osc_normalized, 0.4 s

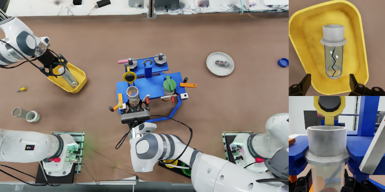R 241 99 211, 97 14 -18, 15 -99 1, 54. L 426 545 122, -18 -16 -97, 68 -73 0, 72. Camera -14 30 934, 33 2 -94, 0 -100 -2

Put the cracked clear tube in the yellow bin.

[-0.008, -0.003, -0.001, 0.008, 0.010, 0.009, -0.66, 0.000, 0.000, 0.000, 0.000, 0.000, 0.000, -0.69]
